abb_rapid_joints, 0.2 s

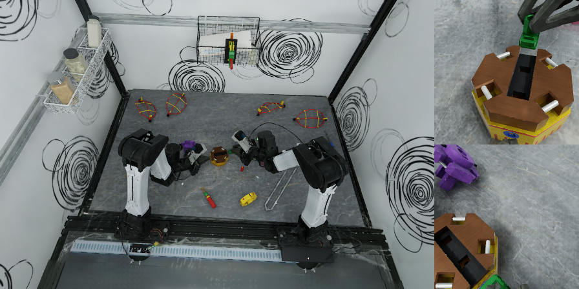R joints 26 108 40 35 -28 -18, 355 -39 60, 44 75 -49, 86 -51 1, 18. L joints -19 120 24 68 39 18, 318 83 25, 47 -81 -35, -86 -50 -1, 0. Camera -197 24 930, 55 1 -84, 4 -100 1
T_ROB_R: MoveAbsJ [26.0,107.6,39.8,34.8,-28.0,-18.3], vmax, fine, tool0;
T_ROB_R: g_MoveTo 17.5;
T_ROB_L: MoveAbsJ [-19.0,119.8,24.5,68.5,38.7,17.6], vmax, fine, tool0;
T_ROB_L: g_MoveTo 0.0;

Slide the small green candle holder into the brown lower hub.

T_ROB_R: MoveAbsJ [26.0,107.7,40.0,34.0,-28.1,-18.5], vmax, fine, tool0;
T_ROB_R: g_MoveTo 0.0;
